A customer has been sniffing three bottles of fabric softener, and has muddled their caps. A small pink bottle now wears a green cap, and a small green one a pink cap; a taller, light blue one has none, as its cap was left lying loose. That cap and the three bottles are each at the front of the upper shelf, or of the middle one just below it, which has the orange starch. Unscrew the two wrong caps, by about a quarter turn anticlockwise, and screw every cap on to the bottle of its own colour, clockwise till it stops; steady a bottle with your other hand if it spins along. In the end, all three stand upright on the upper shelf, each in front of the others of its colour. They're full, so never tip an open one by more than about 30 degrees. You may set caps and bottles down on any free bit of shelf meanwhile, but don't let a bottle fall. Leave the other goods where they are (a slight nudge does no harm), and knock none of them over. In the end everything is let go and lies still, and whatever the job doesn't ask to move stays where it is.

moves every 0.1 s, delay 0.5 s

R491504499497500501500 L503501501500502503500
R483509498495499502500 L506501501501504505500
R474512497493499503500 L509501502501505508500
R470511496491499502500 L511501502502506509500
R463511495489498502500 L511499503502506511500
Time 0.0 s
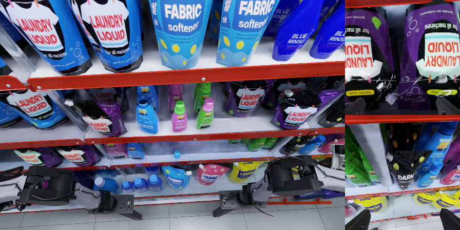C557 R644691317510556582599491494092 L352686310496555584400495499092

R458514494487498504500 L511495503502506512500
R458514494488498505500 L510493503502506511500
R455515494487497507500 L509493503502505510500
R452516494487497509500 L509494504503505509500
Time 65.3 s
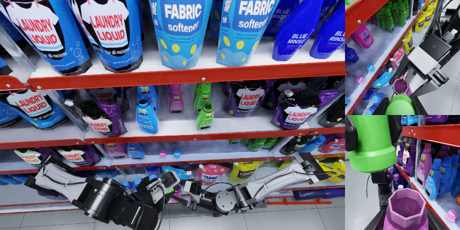C557 R493685286406508533533498594050 L494664282565565540551503414030

R501505495500499499490 L494502506
R502509490501498498490 L488504513499500500490
R504511485503497499490 L479510522499499500490
R505509485504497500490 L475519529499498502490
R504503493503500501490 L484519519
R502496500502502502490 L493525515498501503490
R501492504501504503490 L497532515498502503490
R501493504501503503490 L496538519498500503490
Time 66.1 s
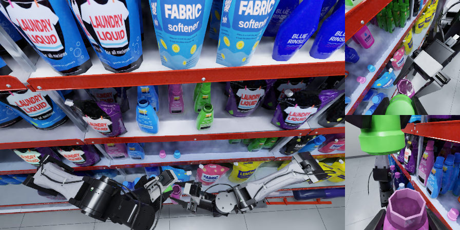C557 R494688282405510529529496596050 L490663285565563542553501415030

R501494504502503502490 L499538517498501501490
R501495503502503502490 L505537515497502499490
R501496503 L509541515497502500490
R501498502 L512528508497503499490
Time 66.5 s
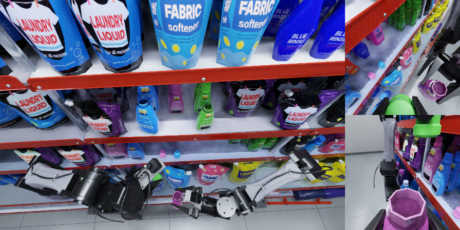C557 R495691280404510526526495596050 L483669294561565546558503418030

R501499501 L515527507498504498490
L516530509498503497490
L514541514498501498490
L513530509498503498490
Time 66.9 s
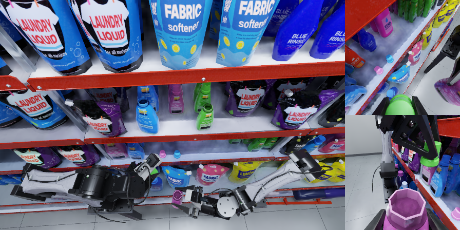C557 R495689280404508528528494596050 L478682302555568549563505422030

L517527508498504496490
L519528511499503496490
L518538515499502497490
L521542517498502498490
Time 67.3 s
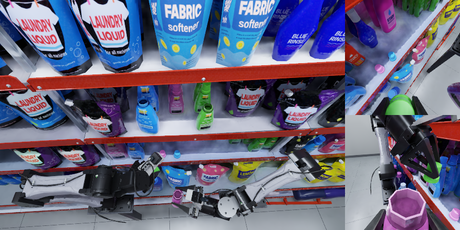C557 R495689281405507530529494595050 L479692306552569550565506424030

L526540519498502497490
L528535518498503496490
L532530520498503495490
L535525523497503493490
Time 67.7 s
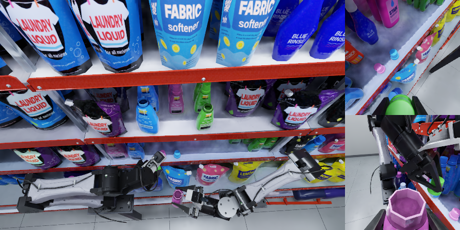C557 R495689281405507530529494595050 L480701311550570551567507426030

L537524526497502493490
L540521527497502492490
L543516526498502492490
L547509528499501490490
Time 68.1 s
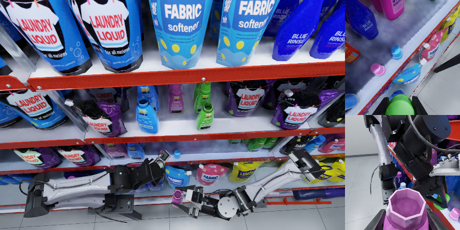C557 R495689281405507530529494595050 L484714317546572552569507428030

L540498521500502489490
L543493519502501489490
L546494517503499490490
L552497519504498492490
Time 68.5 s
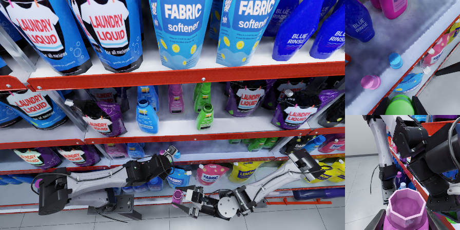C557 R495689281405507530529494595050 L491723325543574551572505431030

L551503519505496492490
L550506517506495493490
L539506514505495493490
L531511518504496494490
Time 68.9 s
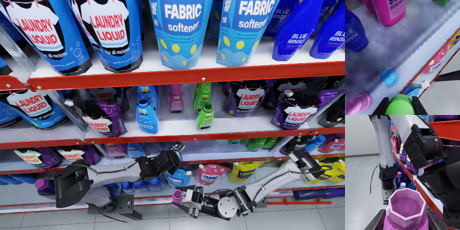C557 R495689281405507530529494595050 L502724331546572552573502432030

L525516523503497494490
L520514520502498495490
L518517520502499495490
L515515521502499495490
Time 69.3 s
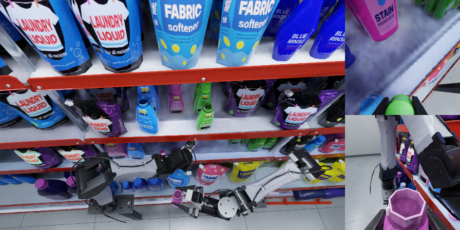C557 R495689281405507530529494595050 L516727335545569556576504435030

L514513520502500495490
L512515516502500496490
L510514513501501496490
L510515511501501496490
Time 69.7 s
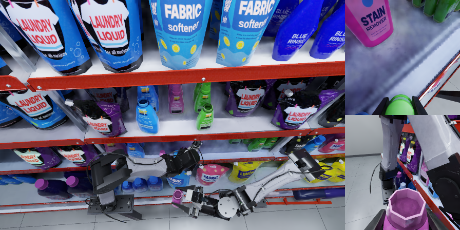C557 R495689281405507530529494595050 L521732338545568558577504436030

L508512511501501497490
L507511509501502497490
L506510509501502497490
L506512508501502497490
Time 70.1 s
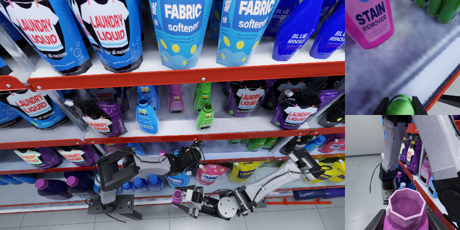C557 R495689281405507530529494595050 L523736341545567559578503437030

L504515507501502498490
L503517506
L502514506
L501512505
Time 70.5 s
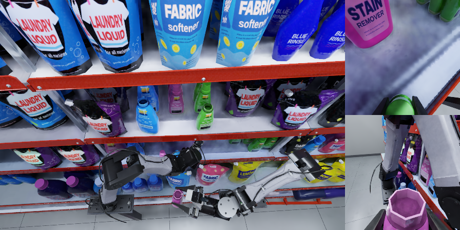C557 R495689281405507530529494595050 L524738342546566559578502437030

L500511505
L500511505
L499511505
L499512505
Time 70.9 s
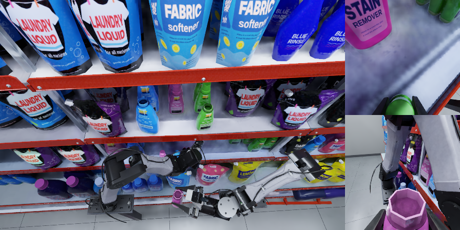C557 R495689281405507530529494595050 L525740343546565560578502437030

L499511503
L499508500
L500504497
L500503497
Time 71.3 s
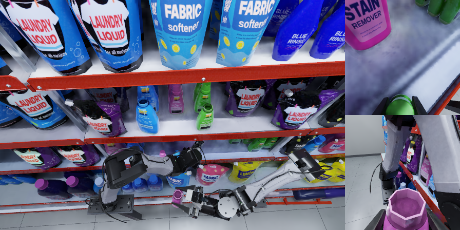C557 R495689281405507530529494595050 L526740343547565560578501437030

L500503498
L500502498
L499502498
L499502498
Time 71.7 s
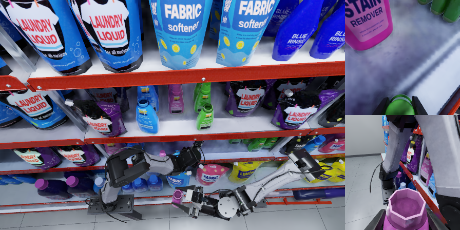C557 R495689281405507530529494595050 L525742345547564561578502437030

L499502498
L499502498
L499502498
L499502498
L499502498
L499502498
L499502498499500500524
L499502499499500500524
L499502499499500501521
L500498503
L500496504
L500496504
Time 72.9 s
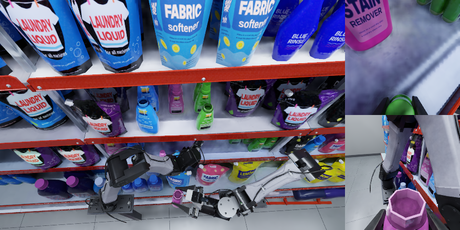C557 R495689281405507530529493595050 L525742345548564560577502437031

L496490499
L492484494
L488477488
L484470485
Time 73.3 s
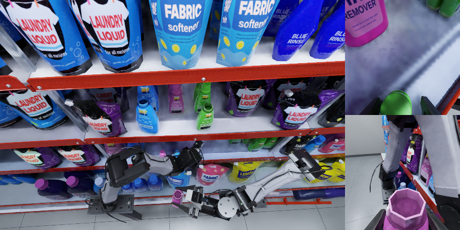C557 R495689281405507530529493595050 L525744343549566557576500435052

L481461480502497499500
L479457477503497498500
L468463481502490498500
L458473486502484499500
L463483493502484500500
L458490496502481501500
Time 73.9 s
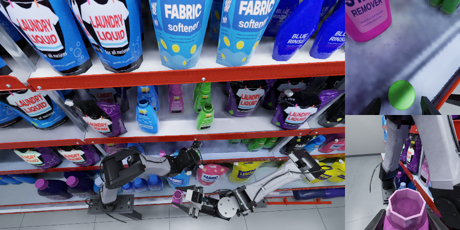C557 R495689281405507530529493595050 L521739340547567557576501435052

L455492497503478501500
L460491497503481500500
L458492499504479500500
L455493500505478499500
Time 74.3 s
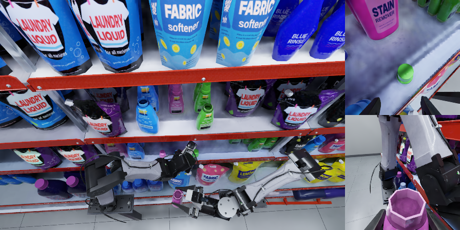C557 R495689281405507530529493595050 L513731334544566561581500442052

L461494500505481500500
L462494500505482500500
L465493501505484499500
L465494500505485499500
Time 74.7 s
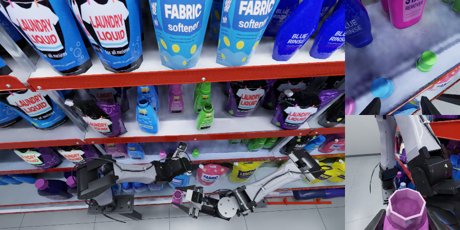C557 R495689281405507530529493595050 L503731333532567567590501457052

L469493499505487500500
L474493500505489500500
L477493500505490500500
L478493500505492500500
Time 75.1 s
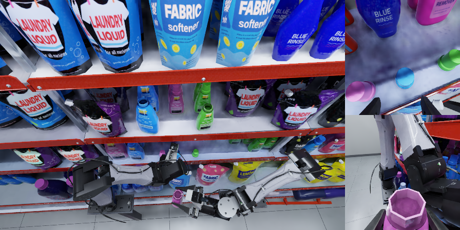C557 R495689281405507530529493595050 L493733333520567572596501472052

L480492500506493500500
L481492501506493500500
L482492501505493500500
L482492501505494501500
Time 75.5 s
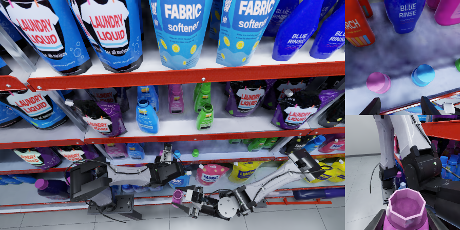C557 R495689281405507530529493595050 L487734333512567574598501482052

L484492501505495501500
L485491501505496501500
L488491501505497501500
L490490501505497501500
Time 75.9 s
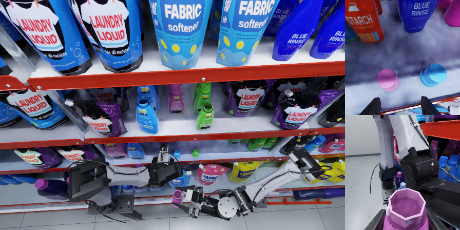C557 R495689281405507530529493595050 L484735333509566575599500488052

L490490501505498501500
L490490501505498502500
L492492501504498502500
L495495500503499502500
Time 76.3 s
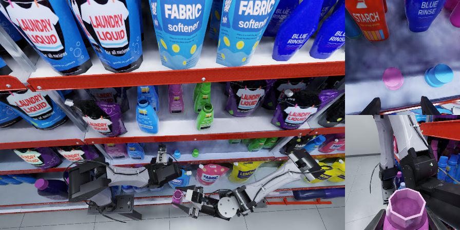C557 R495689281405507530529493595050 L482735333508566575600500490052

L498498499
hold
hold
hold
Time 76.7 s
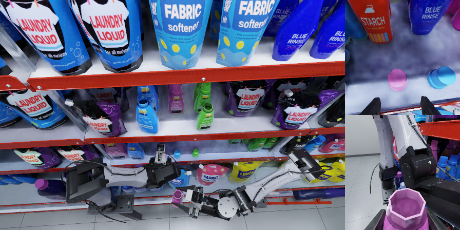C557 R495689281405507530529493595050 L480733334506563577600500492052

hold
L502506506
L502512512
L502517516
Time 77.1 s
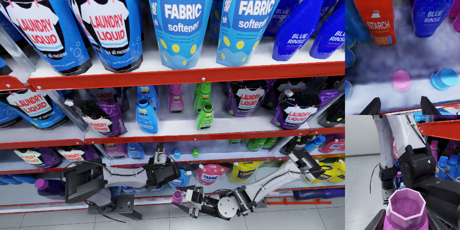C557 R495689281405507530529493595050 L480732333504562578600502493052

L504519519
L506519518
L508515514498503498500
L509513511498503498500
L509514510497503498500
L508515510497503499500
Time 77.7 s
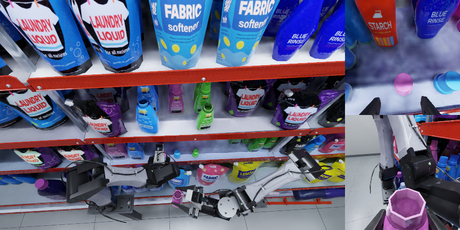C557 R495689281405507530529493595050 L478735336503562579600503494052

L507516510497503499500
L508515510497503499500
L508515509497504498500
L507513506497504498500
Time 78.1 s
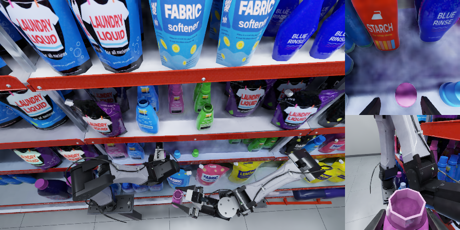C557 R495689281405507530529493595050 L478736340502561580600503495052

L507511504497503498500
L508510503497503499500
L507510503497503499500
L507510503497503499500
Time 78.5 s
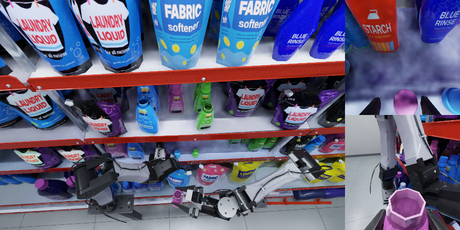C557 R495689281405507530529493595050 L478738342502561579600503495052

L507507503498502498500
L506503502
L504501501
L503500501
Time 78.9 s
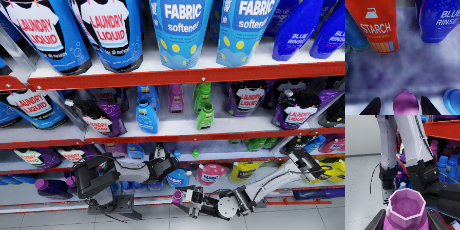C557 R495689281405507530529493595050 L478739342503561579600503494052

hold
hold
hold
hold
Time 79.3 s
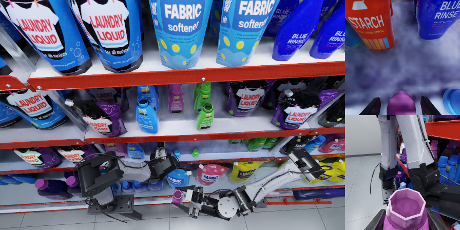C557 R495689281405507530529493595050 L480741343505563578600502492052

hold
hold
hold
hold
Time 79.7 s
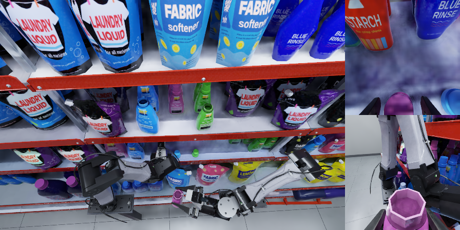C557 R495689281405507530529493595050 L480741343505563578600501492052

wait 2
L500499501500500500460
L500499501500500500460
L500499501500500500465
L501499500500500500470
L501499500500500500470
L500499500500500500470
R499498499498500500490 L499493499
R499497498496501500490 L499487499
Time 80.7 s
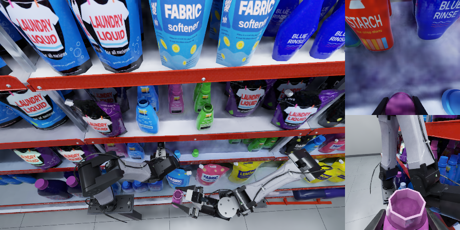C557 R495689281405507530529493595050 L480741343505563578600501492030

R498490495496502500490 L499481498
R496482493497504500490 L498475497
R496480497498505501490 L497473492
R497485502498506501490 L496473486
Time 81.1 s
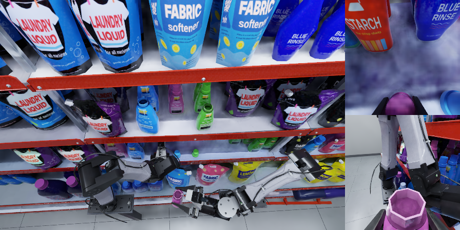C557 R495689281405508530529493595050 L481741343505562578600501492030

R499493506499506500490 L495473478
R499496506499505500490 L495472472
R499494505499504501490 L490469470498500501490
R499493504499504501490 L483468470497499501490
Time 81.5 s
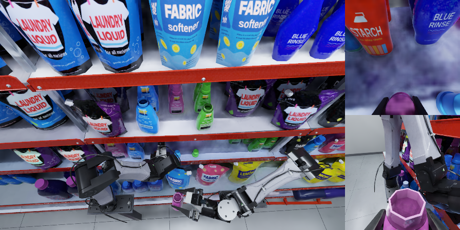C557 R494687277404509527527495596050 L481736343506562578600501492030

R499493504499503501490 L472471470492503500490
R499494503 L466477469487507499490
R500498501 L472483462488512500490
L480493453490516505490
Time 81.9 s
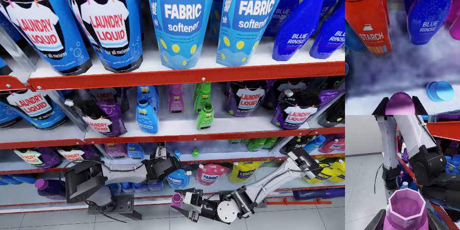C557 R494687278405510529529495596050 L482729337509564576599500489030

L485502450493517510490
L489499451496517511490
L490489457499514508490
L493479461502512505490
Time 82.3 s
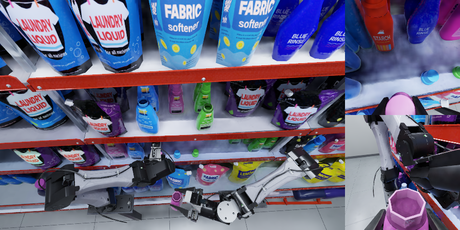C557 R494685278406509532532497595050 L478715330517567573598490486030

L496467468503509502490
L496462475504507501490
L493459480505506501490
L492459481505507501490
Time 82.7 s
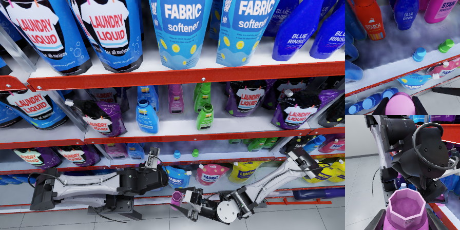C557 R494685279406509532532497595050 L477714314526571565594497466030

L491460482505507501490
L491459483504507501490
L492460483505507502490
L493461483506508502490
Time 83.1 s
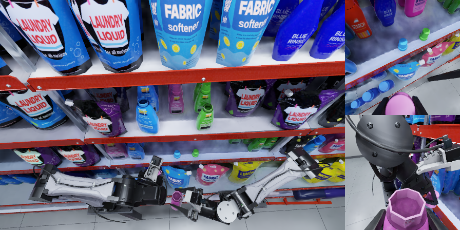C557 R494685279406509532532497595050 L481703303536571561588495453030

L494464482507508503490
L495466482507508503490
L497465481507508502490
L499466482507508502490
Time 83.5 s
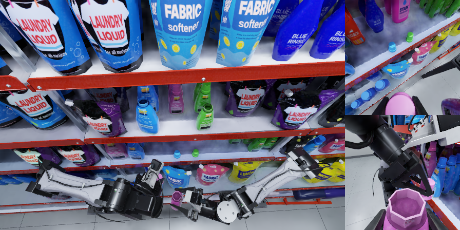C557 R494685279406509532532497595050 L483690295545569557583492444030

L502470481508507502490
L504475483508506502490
L504481485508505502490
L502485490507504502490
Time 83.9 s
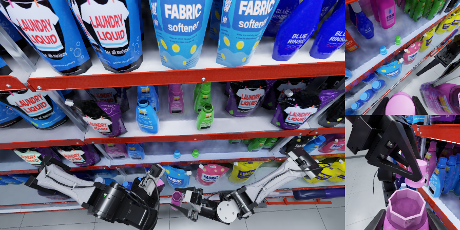C557 R494685279406509532532497595050 L485678287552567553575493434030

L502488493507502501490
L502491495506501501490
L502493496506501501490
L501494497506501501490
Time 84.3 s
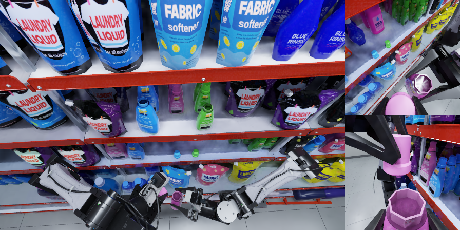C557 R494685279406509532532497595050 L489669278557566549569495427030

L500494498506501500490
L500494498506501500490
L501495498505501500490
L501494498505501501490
